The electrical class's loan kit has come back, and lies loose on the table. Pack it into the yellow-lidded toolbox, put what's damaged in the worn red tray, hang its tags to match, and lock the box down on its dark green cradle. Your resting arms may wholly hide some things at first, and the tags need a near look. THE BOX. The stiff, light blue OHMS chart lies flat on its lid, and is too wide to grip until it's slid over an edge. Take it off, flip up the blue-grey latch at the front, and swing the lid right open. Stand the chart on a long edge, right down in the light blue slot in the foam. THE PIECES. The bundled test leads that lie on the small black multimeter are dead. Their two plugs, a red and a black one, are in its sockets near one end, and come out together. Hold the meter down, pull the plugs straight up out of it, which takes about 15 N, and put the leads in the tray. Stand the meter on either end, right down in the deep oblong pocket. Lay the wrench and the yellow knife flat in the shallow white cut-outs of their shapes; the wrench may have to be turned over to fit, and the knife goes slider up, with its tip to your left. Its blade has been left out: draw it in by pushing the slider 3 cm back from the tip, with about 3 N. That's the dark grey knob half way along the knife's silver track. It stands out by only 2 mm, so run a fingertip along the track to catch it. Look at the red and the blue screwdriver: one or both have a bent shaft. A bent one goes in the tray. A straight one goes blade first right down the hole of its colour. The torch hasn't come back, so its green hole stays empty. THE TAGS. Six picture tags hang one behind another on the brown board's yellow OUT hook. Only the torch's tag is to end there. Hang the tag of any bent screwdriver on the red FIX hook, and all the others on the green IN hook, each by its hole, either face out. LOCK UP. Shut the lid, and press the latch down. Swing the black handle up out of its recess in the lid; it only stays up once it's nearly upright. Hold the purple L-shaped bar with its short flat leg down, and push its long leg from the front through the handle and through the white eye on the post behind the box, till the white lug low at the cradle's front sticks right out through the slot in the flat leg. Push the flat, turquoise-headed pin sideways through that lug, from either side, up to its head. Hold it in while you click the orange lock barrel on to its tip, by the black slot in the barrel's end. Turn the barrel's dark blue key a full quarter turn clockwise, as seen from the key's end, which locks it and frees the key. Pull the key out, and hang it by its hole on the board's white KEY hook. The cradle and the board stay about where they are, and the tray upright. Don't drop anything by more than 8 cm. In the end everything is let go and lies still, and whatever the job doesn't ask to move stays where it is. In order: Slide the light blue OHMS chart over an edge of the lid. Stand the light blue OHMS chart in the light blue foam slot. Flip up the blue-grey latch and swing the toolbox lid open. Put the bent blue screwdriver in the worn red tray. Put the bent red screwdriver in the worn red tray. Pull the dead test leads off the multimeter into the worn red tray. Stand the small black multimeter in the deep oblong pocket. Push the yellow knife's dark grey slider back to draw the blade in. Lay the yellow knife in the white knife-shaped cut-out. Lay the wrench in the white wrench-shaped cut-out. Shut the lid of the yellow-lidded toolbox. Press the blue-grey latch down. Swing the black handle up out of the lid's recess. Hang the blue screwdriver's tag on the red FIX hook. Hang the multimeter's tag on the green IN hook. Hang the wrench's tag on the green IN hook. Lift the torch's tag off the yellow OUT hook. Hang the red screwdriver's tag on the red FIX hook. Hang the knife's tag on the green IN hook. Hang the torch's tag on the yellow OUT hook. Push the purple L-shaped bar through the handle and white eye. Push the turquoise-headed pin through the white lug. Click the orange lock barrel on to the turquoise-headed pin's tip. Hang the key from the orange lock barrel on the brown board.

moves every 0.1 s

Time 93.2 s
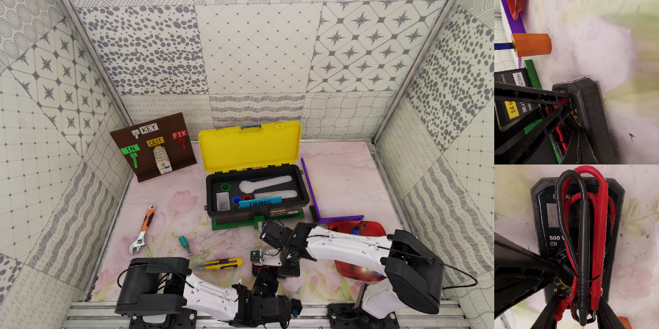C551 R526716307489599502506499600037 L516716302537562570470579446000

R473466516509500515490 L451554485488505529500
R473466516509500514490 L452553485488505528500
R473467516509500514490 L452553485487504528500
R473467516509500514490 L452553485487504528500
R473467516508500514490 L452553485487504528500
R473467516508500514490 L452553485487505528500
R473468516508500514490 L452553485487505528500
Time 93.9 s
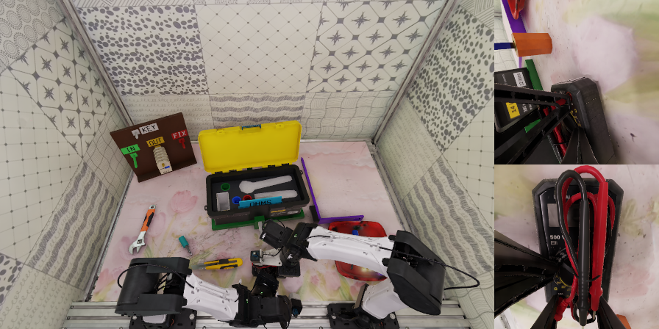C551 R526715307489599503506497600037 L516716302536562570470579446000

R474469515507500514490 L452553484487505528500
R475476514506500513490 L453552483487505528500
R491503503500500503490 L453553483487505528500
R518536488492500488490 L453553483487505528500
R526540484490500484490 L453553483487505528500
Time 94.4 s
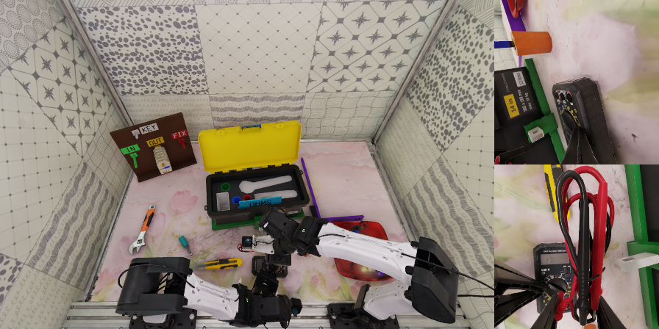C551 R514703314469594514507488599037 L516716303536561570470579446000

R522528487493500488490 L453553483487505528500
R500500500500500500490 L500500500500500500500
R500500500500500500490
R498498501 L496505499
R498498501 L494507498499501504500
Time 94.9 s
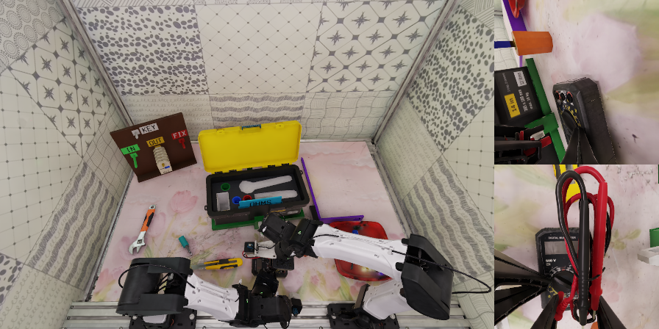C551 R518707312475596510507491599037 L516716303536561571470579447000

R498498501 L493506498499501504500
R498498501 L493505498499500504500
R498498501 L493504497499500504500
R498498501 L493503497499501504500
R498498501 L494503497499500503500
R506491498500505501490 L492492493498501504500
R514484494499510502490 L490481489498501504500
R525474488499517503490 L486471487494501501500
R535468484498522503490 L487462489491501497500
R541470482497524501490 L493462494487500489540
